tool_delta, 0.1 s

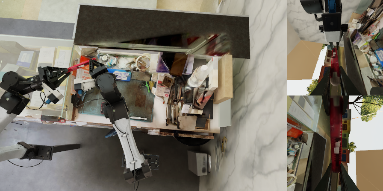R -210 764 301, -54 21 82, -7 -98 21, 20. L -317 765 262, 93 3 38, 5 98 -19, 22. Camera 1186, 0 98 21, 100 0 0

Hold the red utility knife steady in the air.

R500500500500500500480 L496499500500497500478
